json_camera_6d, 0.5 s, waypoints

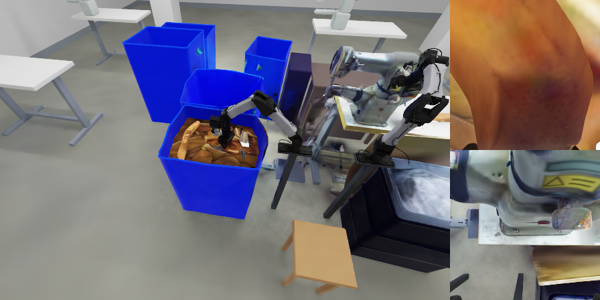R 987 -344 1156, 10 22 97, 98 13 -13, 92. L 12 -40 1381, 4 67 74, 54 -64 55, 63. Camera 951, -1 -67 -74
{"right": {"position": [0.987, -0.344, 1.156], "rotation": [0.150, -0.968, 0.201, 0.984, 0.126, -0.128], "gripper": 0.092}, "left": {"position": [0.012, -0.040, 1.381], "rotation": [-0.841, -0.379, 0.386, 0.540, -0.636, 0.552], "gripper": 0.063}}

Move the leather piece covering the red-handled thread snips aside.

{"right": {"position": [0.987, -0.344, 1.156], "rotation": [0.150, -0.968, 0.201, 0.984, 0.126, -0.128], "gripper": 0.092}, "left": {"position": [-0.002, 0.014, 1.338], "rotation": [-0.848, -0.368, 0.382, 0.529, -0.644, 0.553], "gripper": 0.057}}
